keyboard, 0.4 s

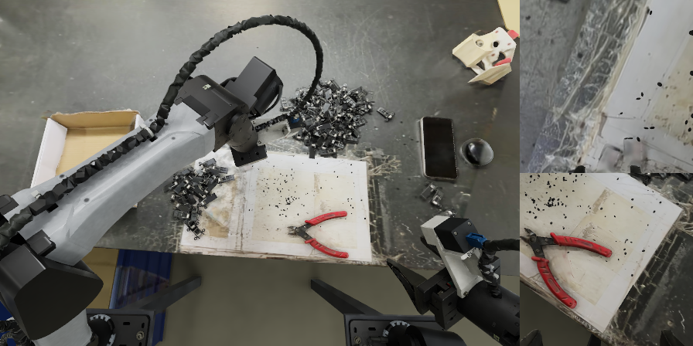R 244 403 -11, -32 78 54, 87 0 50, 69. L -15 495 218, 18 96 20, 28 15 -95, 26. Camera 571, 0 95 30, 100 0 0

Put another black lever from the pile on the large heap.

L> a30 f4 s17 k4 e1 j4
